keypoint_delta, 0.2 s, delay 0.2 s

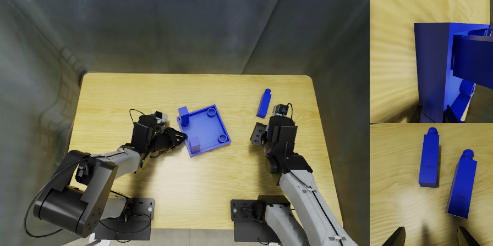R 284 707 230, 19 74 65, 96 1 -28, 56. L -9 759 210, 75 58 32, 55 -81 20, 23. Camera 781, 0 94 33, 100 0 0

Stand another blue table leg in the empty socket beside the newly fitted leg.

R509511493493495502488494515 L498507495492514499495504498
